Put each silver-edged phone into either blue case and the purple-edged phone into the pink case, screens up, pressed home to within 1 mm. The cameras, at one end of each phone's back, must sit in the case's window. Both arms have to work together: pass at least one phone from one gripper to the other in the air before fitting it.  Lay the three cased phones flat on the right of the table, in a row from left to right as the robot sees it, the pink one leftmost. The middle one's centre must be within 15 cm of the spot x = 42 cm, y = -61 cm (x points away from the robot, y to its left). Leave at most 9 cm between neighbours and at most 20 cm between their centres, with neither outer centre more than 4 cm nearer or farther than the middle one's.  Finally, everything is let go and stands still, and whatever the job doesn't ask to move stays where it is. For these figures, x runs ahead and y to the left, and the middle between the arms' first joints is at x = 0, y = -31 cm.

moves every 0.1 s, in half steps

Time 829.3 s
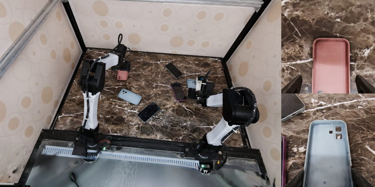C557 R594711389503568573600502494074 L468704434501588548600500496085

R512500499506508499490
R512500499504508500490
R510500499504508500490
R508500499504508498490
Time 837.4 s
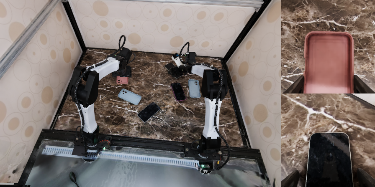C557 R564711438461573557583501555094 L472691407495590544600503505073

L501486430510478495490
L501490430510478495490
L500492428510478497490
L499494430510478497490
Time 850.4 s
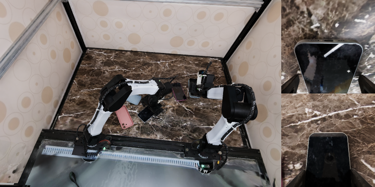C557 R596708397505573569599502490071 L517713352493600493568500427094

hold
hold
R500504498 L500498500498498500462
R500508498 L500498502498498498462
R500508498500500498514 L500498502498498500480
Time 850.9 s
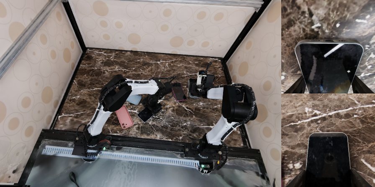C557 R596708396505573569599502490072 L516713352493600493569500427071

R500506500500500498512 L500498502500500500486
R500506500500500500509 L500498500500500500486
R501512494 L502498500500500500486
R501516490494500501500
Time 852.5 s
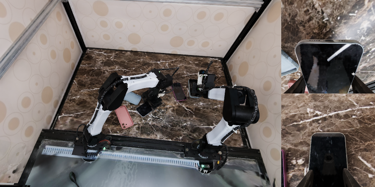C557 R596706395505573568600501491049 L514701355490599491562499422071

R503524508 L451466531503554494490
R502536504 L449472535503560494490
R502538500 L452474537505564493490
R502540498 L454476539507566493490
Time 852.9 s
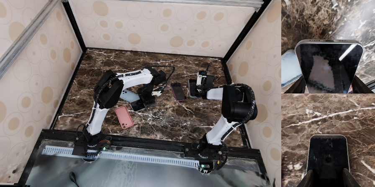C557 R596708397506570571600501491049 L506701360488599490541496409071

R501552492 L456476541507566491490
R500552484490502499500 L458476543507566491490
R499550476486502499500 L458478543507566491490
R499548470482502500500 L458478543509568491490
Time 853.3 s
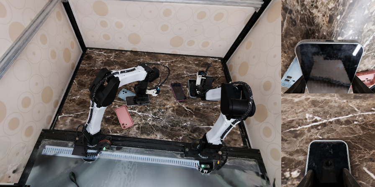C557 R596709400506567574600501491049 L499701365488599491518493402071

R499544470482502500500 L458478543509568491490
R499544470482502500500 L458478543509568491490
R499544470482502500500 L460478544509568491490
R499542470482502500500 L462482542509564493490
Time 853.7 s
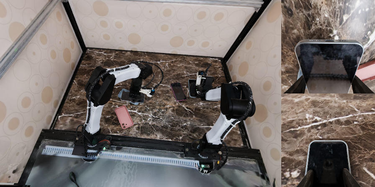C557 R596709400506566575600501491049 L490702371488599493486492401071

R499542470480502500500 L468482538509558493490
R499542470480502500500 L475482531509550493490
R499542470480502500500 L486478522510538495490
R499542470480502500500 L494482517510528495490
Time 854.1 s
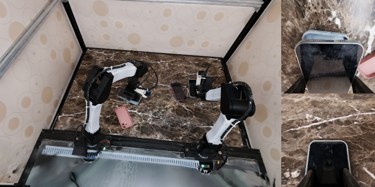C557 R596710400506566575600501491049 L486703375487599495466491406071

R499542470480502500500 L497486514510522495490
R499542470480502500500 L495490513510516495490
R499542470480502502500 L493494513510514495490
R499542470480502502500 L493494513510512495490
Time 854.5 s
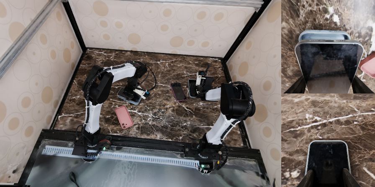C557 R596710400506566575600501491049 L485705376488599496460491409071

R499542470480502502500 L495494513510512495490
R499542470480502502500 L499490512510510495490
R499542470480502502500 L501486512510508495490
R499542470480502502500 L501482510510506495490
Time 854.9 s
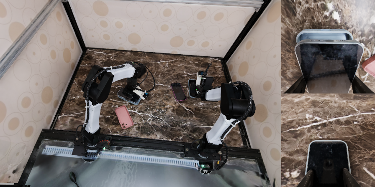C557 R596710400506566575600501491049 L484707376488599497457492410071

R499542470480502502500 L501482508508504495490
R499542470480502502500 L501482506508504497490
R499542470480502502500 L501482506508504497490
R499542470480502502500 L500482504508504497490
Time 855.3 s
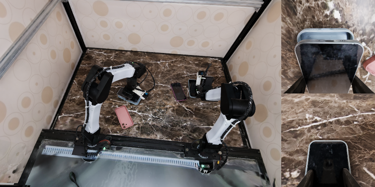C557 R596710400506566575600501491049 L484706377489599498456493410071

R499542470480502502500 L500484504506502497490
R499542470480502502500 L502488504
R499542470480502502500 L502496502
R499542470480502502500
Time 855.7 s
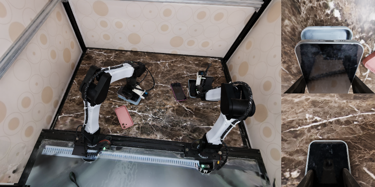C557 R596710400506566575600501491049 L484704377490599500455495411071

R499542470480502502500
R499518470480502502500 L506504501
R499496470480502502500 L510508501500496498490
R499474470480502502500 L508512501
R499458474484502502500 L508514501
R501450486490502501500 L506516499
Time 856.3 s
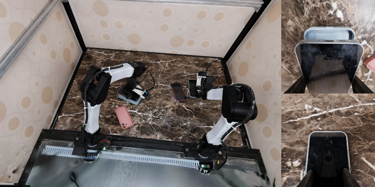C557 R596710395506573568600501491049 L485704378491600501455497411071

R502438502 L504518496
R503428514506502499500 L502520496
R502420520512502499500 L501522494
R503420524514502499500 L501522494
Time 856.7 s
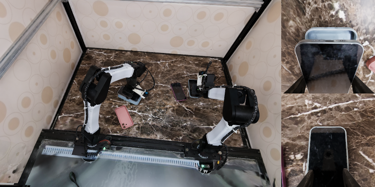C557 R596707393505577564600500491049 L485705378491600502456498410071

R503422524514502499500 L501522494
R505428526514502499500 L501522494
R503434524516502498500 L501526494
R503438524516502498500 L501530492
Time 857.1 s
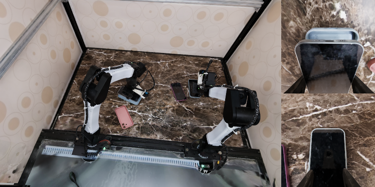C557 R596705393505577563600500491049 L485705378491600502455498410071

R503440524516502498540 L501532492
R503440526516502498540 L501532492
R503438526518502498527 L501528494
R503444526518502498507 L501526494494498503490
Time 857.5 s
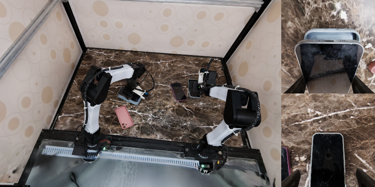C557 R596701394506575566600500491092 L485707378492600503456499410071

R502466516512502499500 L499526492494498503490
R501488510 L501526492494498503490
R503498506 L499522492494498503490
R501498506 L500512496
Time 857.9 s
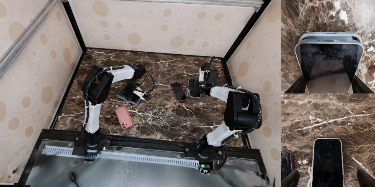C557 R596698395507573568600500490094 L485709378490600501456496410071

R501498506 L502504498
R500498504
R500500504
hold
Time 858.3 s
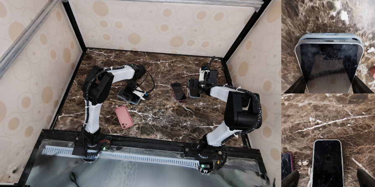C557 R596697396507572569599500490094 L485710378490600501457496410071

hold
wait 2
R500504498
R500504498
R500504498
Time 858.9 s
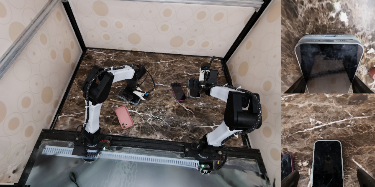C557 R596697396507572569599500490094 L485710377490600500457496410071

R500504498
R500504498
R500504498
R500504498
R500504498
R500504498
hold
R478486484502492500500 L498500500
R459470470506486499500 L498502500
R450462461508484499500 L498502500502500502490
R440474448512480499500 L498502500502500502514
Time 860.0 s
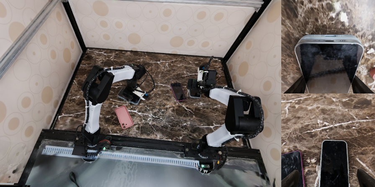C557 R591693394503569572600500495094 L485710377490600500457496410072

R435498440512478499500 L498502500502500502512
R433516439510476499500 L498502500502500502509
R432516445514476501500 L498492500
R431504455520476502500 L498480500
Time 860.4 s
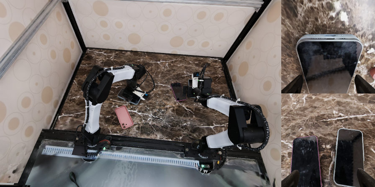C557 R581697384496567574600500506094 L485710377490599500457495410082

R434500461522476502500 L498474500
R442518468523478504500 L492466505
R451534475521482504500 L489460511506500497500
R464534482518486502500 L489462511506500497500
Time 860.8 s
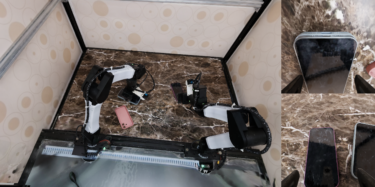C557 R572703377487563577599500516094 L484708377489599499457494410082

R475518493514490503500 L493466509508500495500
R488492503514494503500 L493472511506500497500
R495482507514498503500 L495492511506500497466
R496490500508498501500 L495508509506502497466
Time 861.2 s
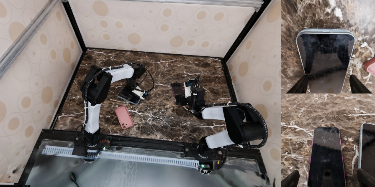C557 R570704378485559580598500518094 L484707377490599500457495410058

R497498494 L497522508506502497482
R499502492 L495534507
R499502492 L497540510
R497500494 L497546510
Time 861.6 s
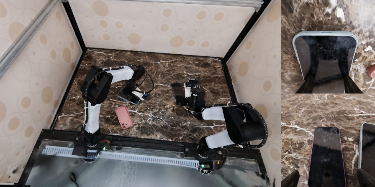C557 R570704377485558580598500518094 L484710377490600501457497410048

R498496498 L495542507
R498496500 L495534507
R500494500 L494514505
R500496500 L494500505
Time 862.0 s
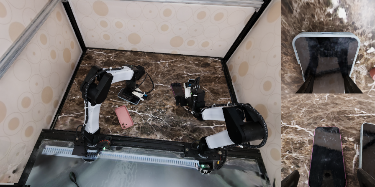C557 R570704377485558580598500518094 L484711377491600501457497410048

L494488505
L495488507
L497478506
L497472508
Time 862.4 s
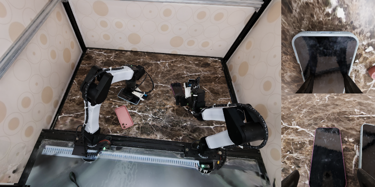C557 R570703377485558580598500519094 L483710377490600501457496410048

L497468508
L497468508
L497466506
L497464508
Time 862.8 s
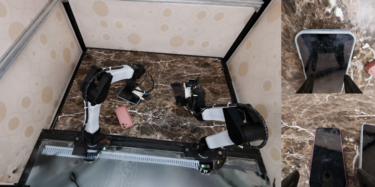C557 R570703377484558580598500519094 L483708377489599500457495410048

L497462508
L497464508
L497470508
L497474508
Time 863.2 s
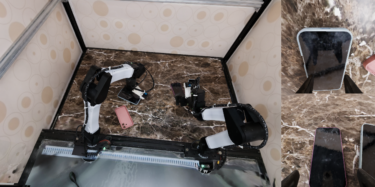C557 R570703377484558580598500519094 L483706377489599499457495410048

L499476510506500497540
L499476510506500497540
L499476512506500497528
L499480510506500497507
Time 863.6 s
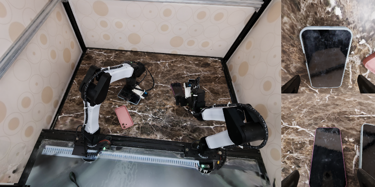C557 R570703377484558580598500519094 L483704378490599501457496410092

L499486506
L498496502
hold
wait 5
R500514500
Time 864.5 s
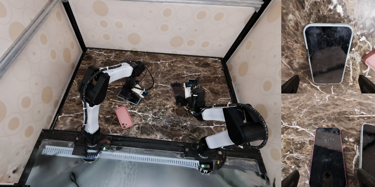C557 R570704377484558580598500519094 L483703378490599502457498410094

R498524500
R498530502
R498526504
R499512508
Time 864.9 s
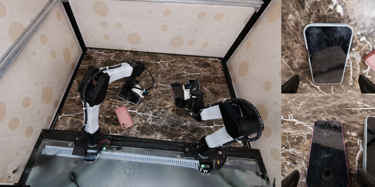C557 R570709376485560579598500519094 L483703378490599502457498410094

R499506508
R499508506
R499512506
R498516504
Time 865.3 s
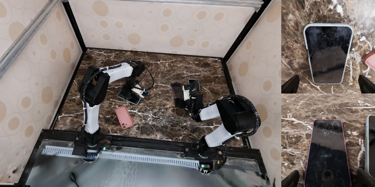C557 R570711377485559579598500519094 L483703378490599502457498410094

R498510504
R498504504
R499498506
R498500504
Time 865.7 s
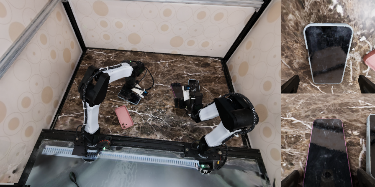C557 R570711377484558580598500519094 L483703378490599502457498410094

hold
R500504502
hold
hold
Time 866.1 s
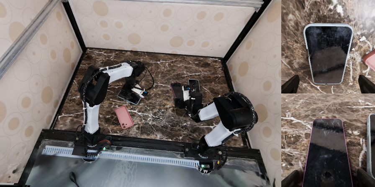C557 R570712377484558580598500519094 L483703378490600502457498410094

hold
hold
R500498500500500498462
R500498500500500498462
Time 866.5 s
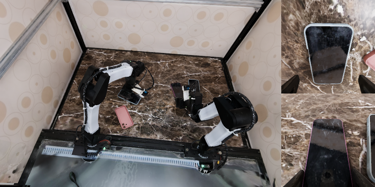C557 R570712377484558580598500519074 L483703378490600502457498410094

R498498500500500498480 L494482501498484500500
R498498500500498500486 L488464501498468500500
R498468500500498500486 L484462500498456500500
R498438500500498500486 L481470492496448500500
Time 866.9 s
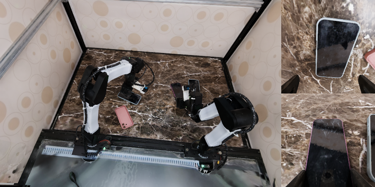C557 R570711376484559579598500519071 L483699381491600503469500405094

R500436502 L484484484494460503500
R499416510 L486484483494458501500
R497414512 L491482487496454500500
R499430508 L493484487496460498500
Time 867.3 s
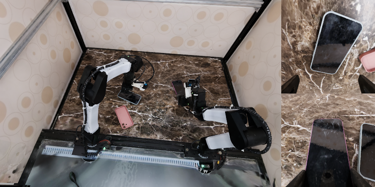C557 R570701376484559580598500519071 L481697380490599501488499401094

R499416510 L493484489496458498500
R499414508 L495486486496454498500
R499424506 L497488488496462498500
R484438504 L499488488496458498500
